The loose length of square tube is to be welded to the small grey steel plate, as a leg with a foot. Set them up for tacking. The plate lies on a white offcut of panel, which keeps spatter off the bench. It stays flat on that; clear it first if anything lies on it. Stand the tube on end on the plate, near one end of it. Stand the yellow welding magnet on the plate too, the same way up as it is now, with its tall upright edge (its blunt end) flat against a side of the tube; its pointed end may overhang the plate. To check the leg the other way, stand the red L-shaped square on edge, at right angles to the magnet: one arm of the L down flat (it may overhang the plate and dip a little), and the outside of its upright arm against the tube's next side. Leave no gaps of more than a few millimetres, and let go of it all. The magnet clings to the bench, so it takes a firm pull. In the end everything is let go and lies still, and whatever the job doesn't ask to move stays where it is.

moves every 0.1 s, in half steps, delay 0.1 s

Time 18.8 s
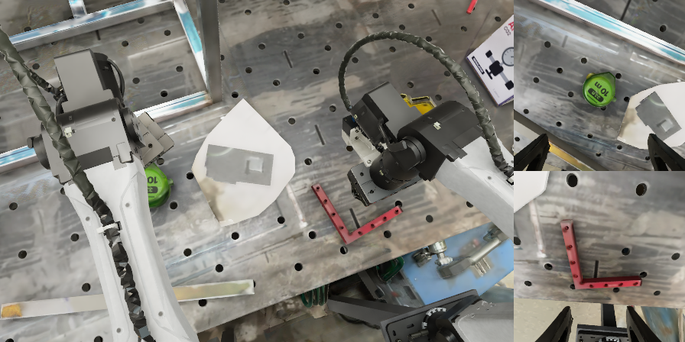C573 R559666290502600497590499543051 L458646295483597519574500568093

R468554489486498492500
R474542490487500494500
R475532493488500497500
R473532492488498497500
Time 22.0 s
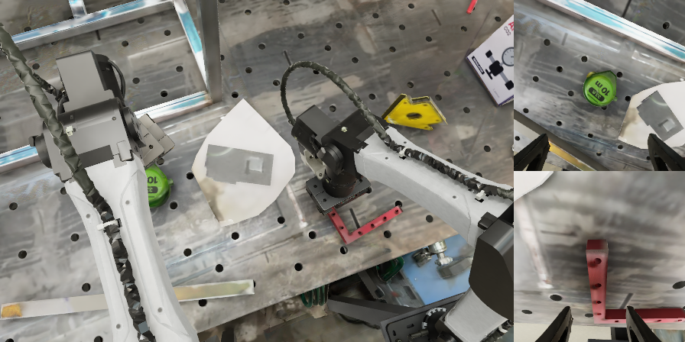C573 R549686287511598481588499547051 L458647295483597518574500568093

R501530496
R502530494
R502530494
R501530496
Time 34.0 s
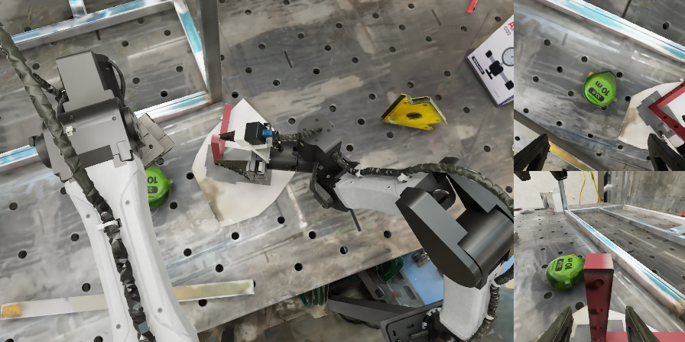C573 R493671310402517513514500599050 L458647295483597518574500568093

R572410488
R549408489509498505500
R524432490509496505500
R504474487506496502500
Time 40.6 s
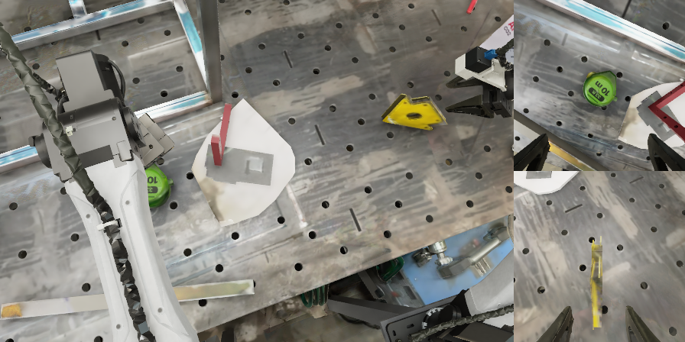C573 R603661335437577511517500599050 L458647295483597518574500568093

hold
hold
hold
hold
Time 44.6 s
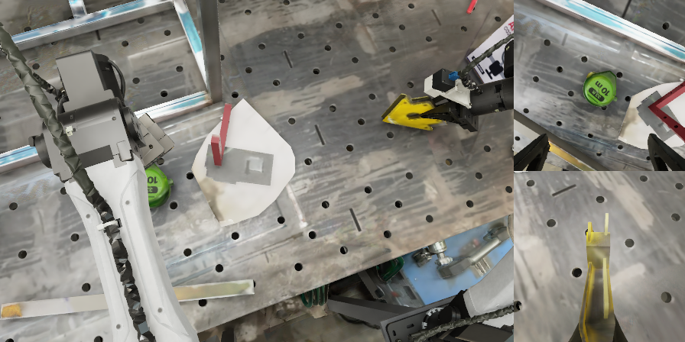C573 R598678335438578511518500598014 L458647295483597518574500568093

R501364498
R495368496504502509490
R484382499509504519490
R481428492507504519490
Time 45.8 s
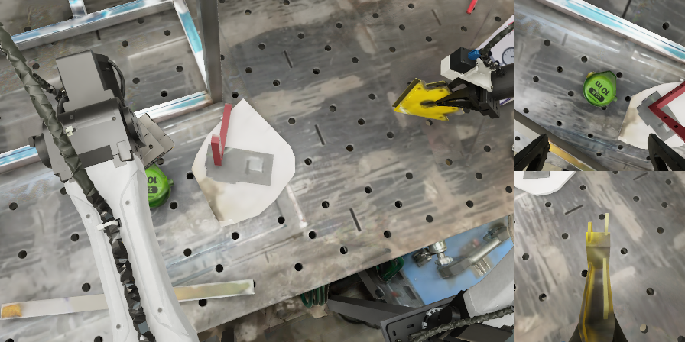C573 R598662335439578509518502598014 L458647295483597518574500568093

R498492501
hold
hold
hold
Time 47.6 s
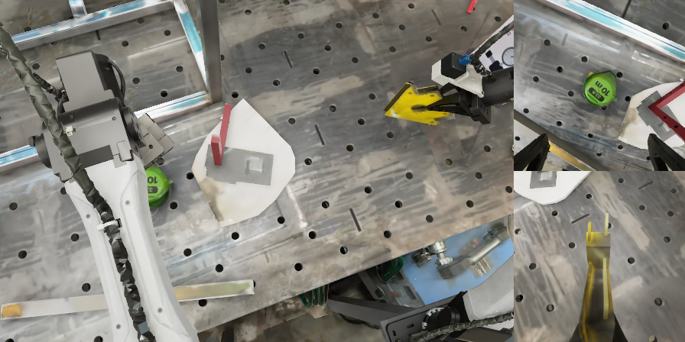C573 R593662332438578510518502598014 L458647295483597518574500568093

R419504470
R423508471
R421510471
R446508484
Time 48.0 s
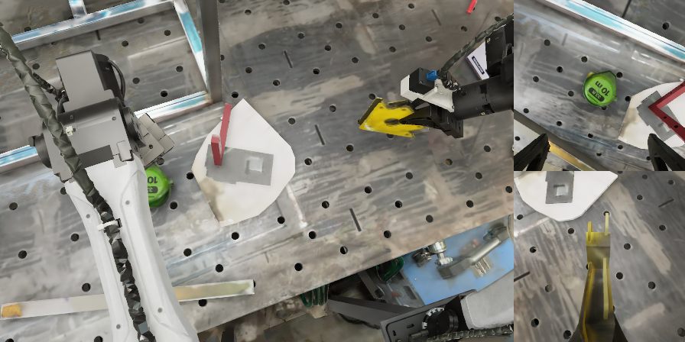C573 R577661323438578508515503599014 L458647295483597518574500568093

R445508488504504499490
R441510487504506499490
R430514475
R443510481
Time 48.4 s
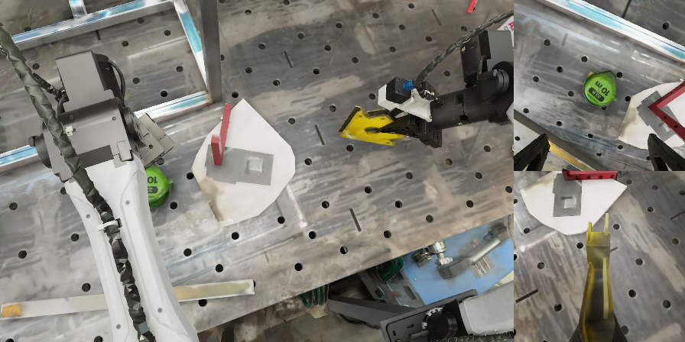C573 R569661320437577508516503599014 L458647295483597518574500568093

R444508486507504498490
R443510489507504498490
R432514482507504496490
R446510491507504496490
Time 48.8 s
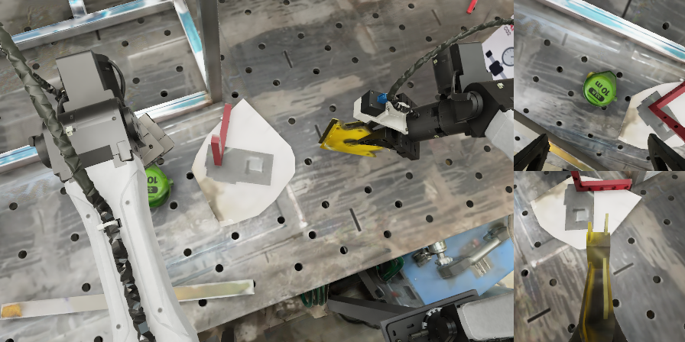C573 R556662313437577506515505599014 L458647295483597518574500568093

R445508490509504498490
R443508494511508499490
R431512488511508497490
R443508494511504497490
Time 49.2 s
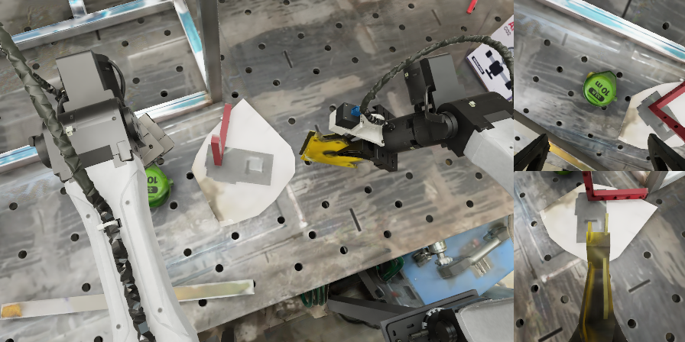C573 R547663307437578504514506599014 L458647295483597518574500568093

R440506497511506499490
R439506501513508500490
R428508496515508498490
R442504500515506500490
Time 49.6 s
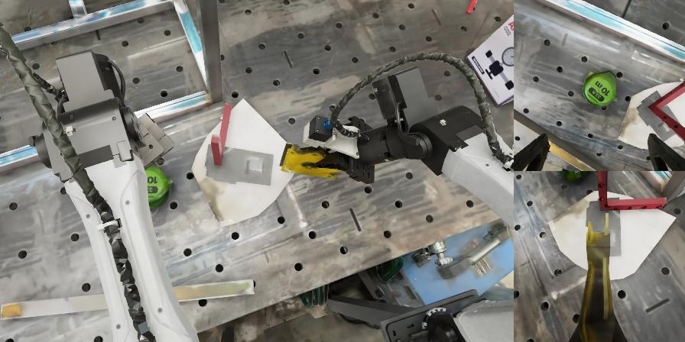C573 R536664302438578503513507599014 L458647295483597518574500568093

R441504502515506500490
R443510504515510500490
R436512504515510500490
R439512503515508500490
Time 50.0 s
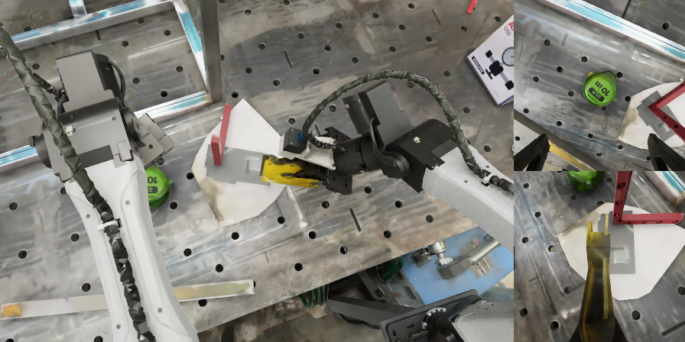C573 R528664298438578502513507599014 L458647295483597518574500568093

R449520516515508500490
R461528532515510500490
R465534542515510500490
R465536540515508500490
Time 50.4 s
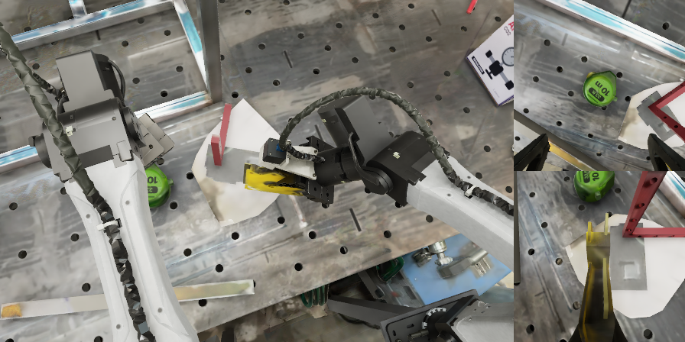C573 R520664294438578502512507599014 L458647295483597518574500568093

R468536537513508498490
R473538534512506495490
R475538534512506495490
R477534537514508496490
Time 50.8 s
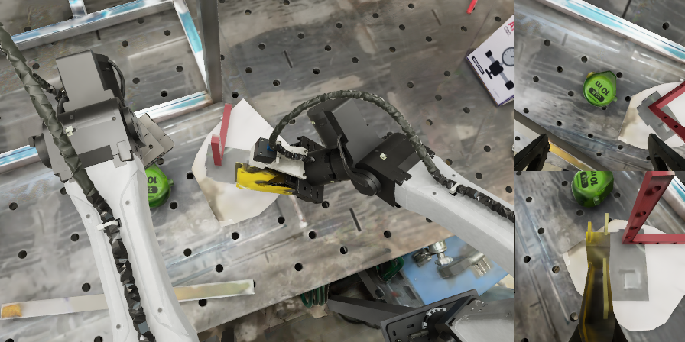C573 R516666295436577503512507599014 L458647295483597518574500568093

R477536535512508495490
R482536532512508495490
R486532533512506495490
R490526533514506496490
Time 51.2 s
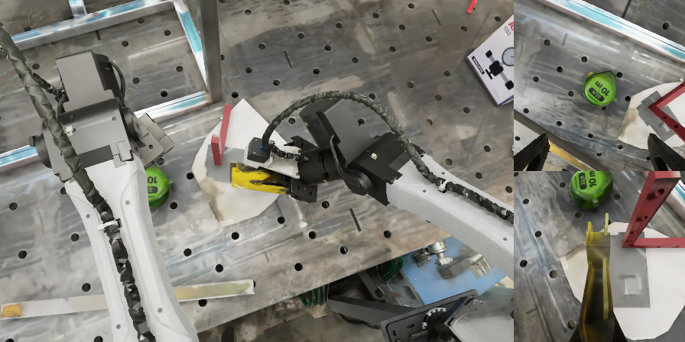C573 R514668296436577503513507599014 L458647295483597518574500568093

R493528531512506493490
R494530529512506493490
R494528529512506493490
R495526526510506495490
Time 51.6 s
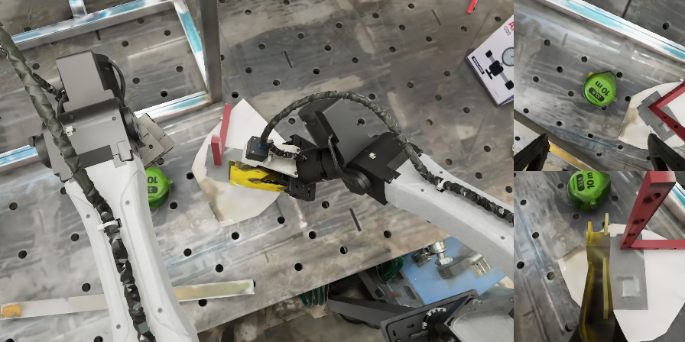C573 R513669297436577504513505599014 L458647295483597518574500568093

R498516520509504496490
R499506512506504500490
R500502506
hold
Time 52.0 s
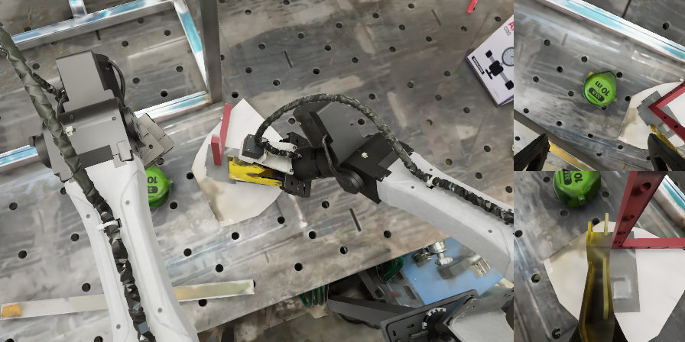C573 R512671300438578509515500599014 L458647295483597518574500568093

R502504494
R504506493
R504506493
R504506493
R502504492
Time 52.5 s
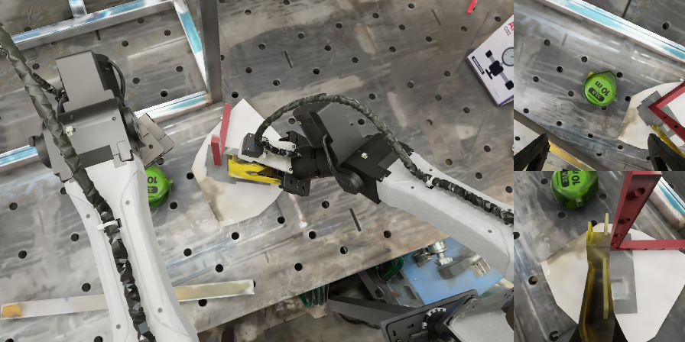C573 R512671301438577510516500599014 L458647295483597518574500568093

R502502494
hold
R498496499
R498496499
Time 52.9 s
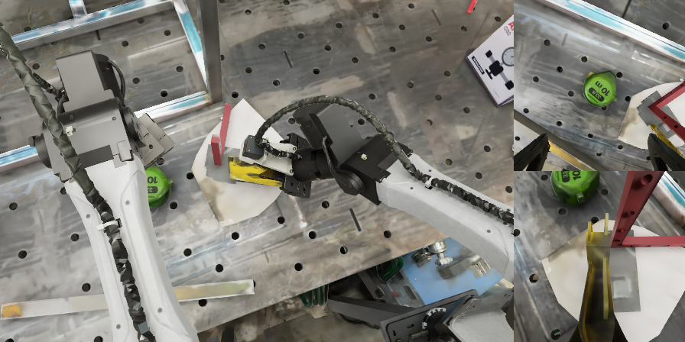C573 R513672300438578509516501599014 L458647295483597518574500568093

R493500504
R489502509
R486506513
R483506516
R483508516
R483504516
R480492517507498506490
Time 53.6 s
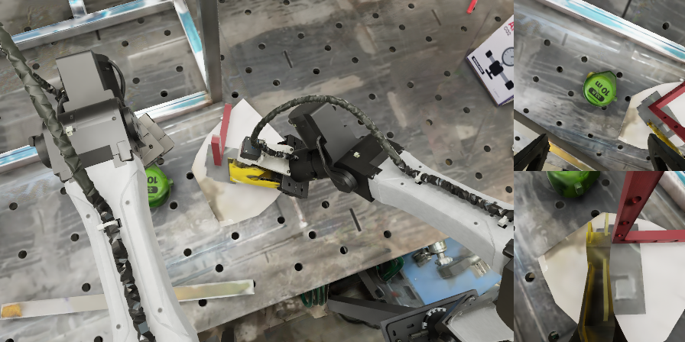C573 R513676300440580507516503599014 L458647295483597518574500568093

R482492518507498506490
R482492518507498504490
R485492516507498504490
R485492516507498504490
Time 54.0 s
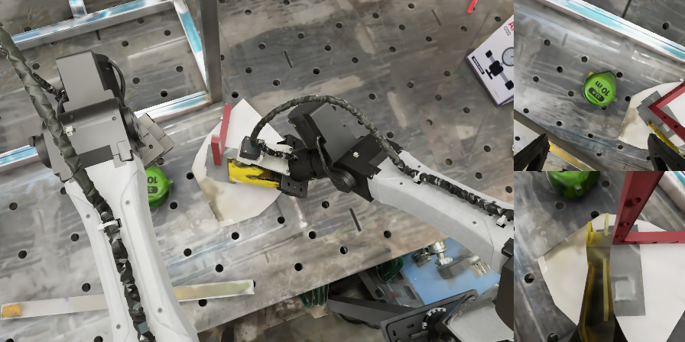C573 R512676300440579507516503599014 L458647295483597518574500568093

R485492516507498504490
R487492515507500504490
R490492512505500504490
R493492510505500504490
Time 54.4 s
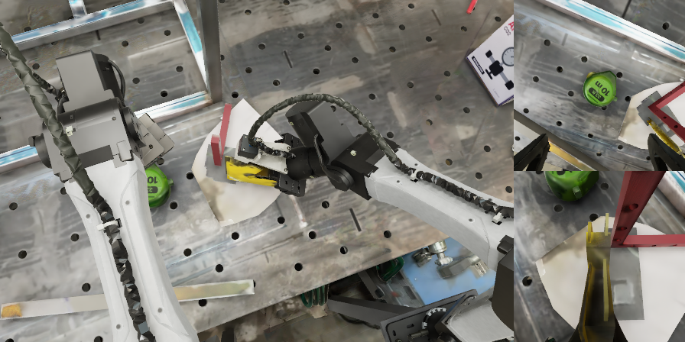C573 R511676301439579507516503599014 L458647295483597518574500568093

R493492510505500504490
R493492508505500504490
R495492509
R496492507
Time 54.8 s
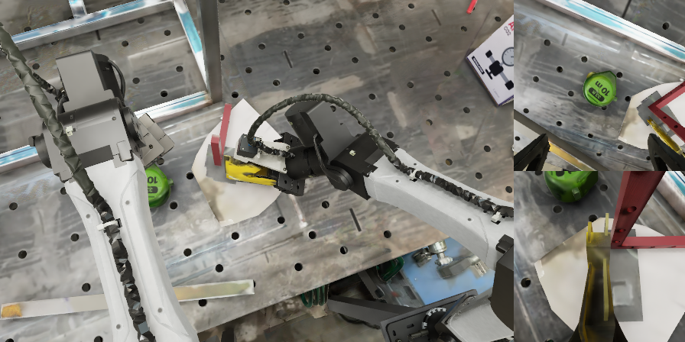C573 R511676301439579508516502599014 L458647295483597518574500568093

R497492503
R499494502
R500494500
R501494498
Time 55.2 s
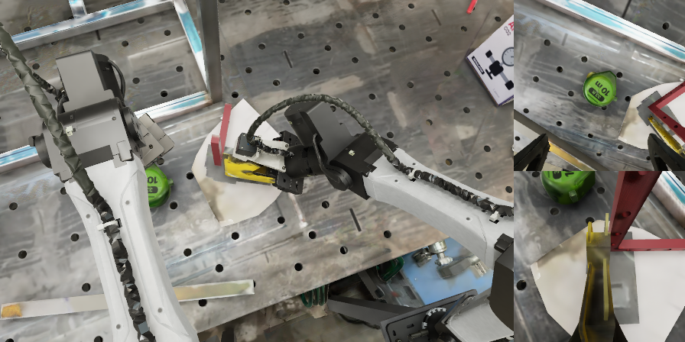C573 R510676302438578510516500599014 L458647295483597518574500568093

R501494498
R501494496
R501496496
R501496496
R501496496
R501496496
R501496496
R501498496
hold
R501500498
hold
R501500496500500500537
R501500498500500500537
R503502497498500499528
R508514494495500494500
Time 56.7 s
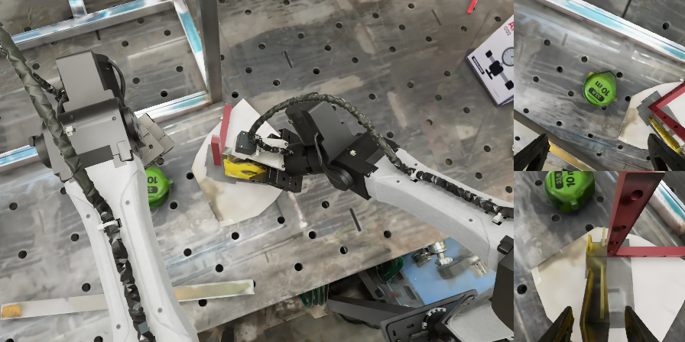C573 R509673303436576511515498599049 L458647295483597518574500568093

R513524491494502492500
R515524492495502490500
R515524492495502490500
R521506492494502492500
R527484493496502493500
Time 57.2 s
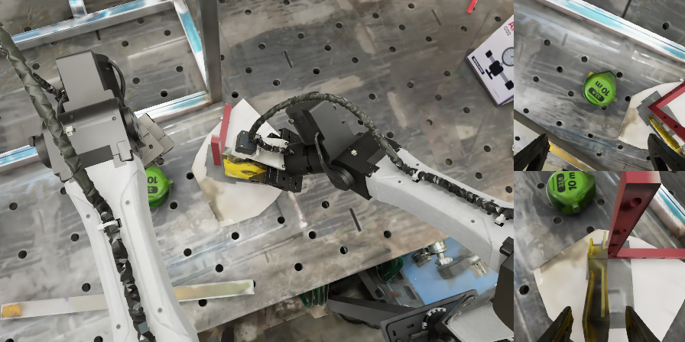C573 R509673303436576510515499599050 L458647295483597518574500568093

R535452494497502495500
R539420495
R544396500
R544390498
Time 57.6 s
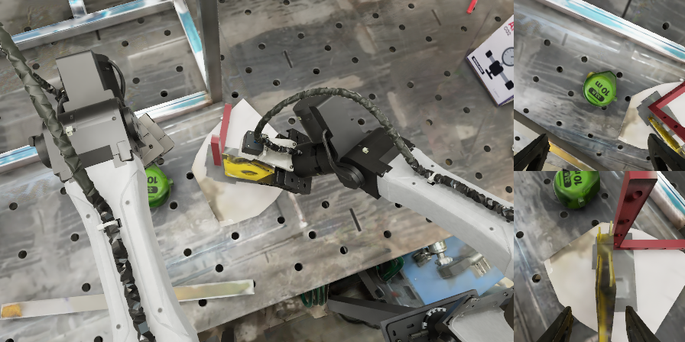C573 R513667301438578509515501599050 L458647295483597518574500568093

R534430491
R522472488495498496500
R514502487493498496500
R509508492495498496500
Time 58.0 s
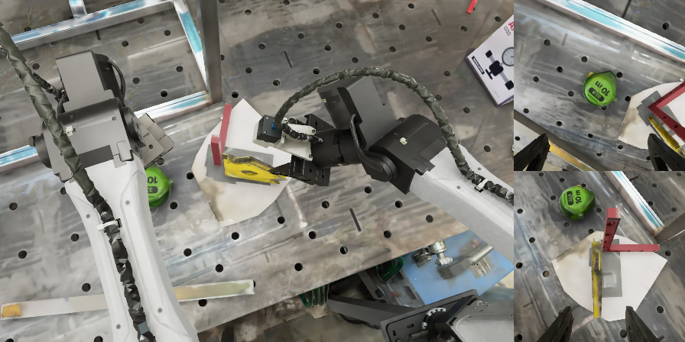C573 R517655301437577511516498599050 L458647295483597518574500568093

R505504497
hold
hold
hold
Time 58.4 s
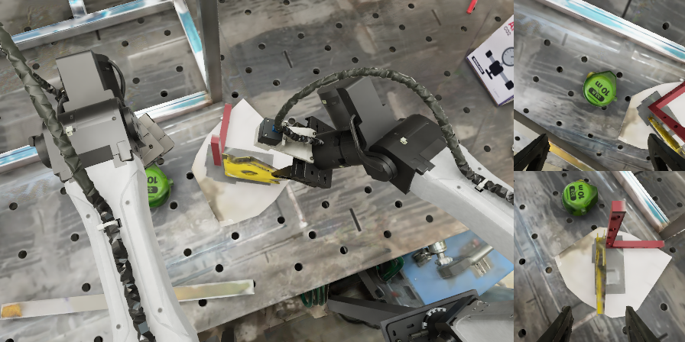C573 R518656300438578510515500599050 L458647295483597518574500568093

hold
hold
hold
R518500482 L497518474499488498472
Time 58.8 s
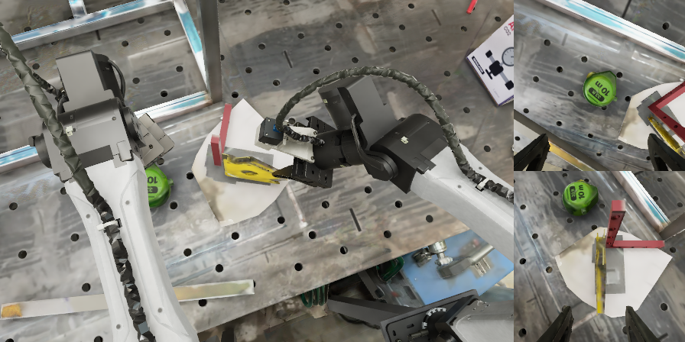C573 R518656300438578509515500599050 L458647295483597518574500568093

R537500465 L494534450496476493472
R538500463 L496530451498476493485
R543494459 L487526446500468492500
R546492455 L485524446504464493500
